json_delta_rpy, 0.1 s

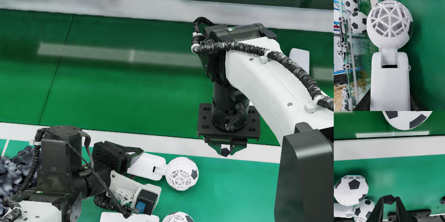R 282 -84 94, -13 -8 -99, -2 -100 8, 17. L 258 85 47, 59 -55 -59, -60 18 -78, 44. Camera -20 -5 709, 52 5 -85, 10 -100 0

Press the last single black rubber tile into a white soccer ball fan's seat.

{"right": {"position": {"x": -1.4, "y": 19.5, "z": 0.3}, "rotation": {"roll": -0.6, "pitch": 0.8, "yaw": 0.8}, "grip": 0.00}, "left": {"grip": 0.00}}
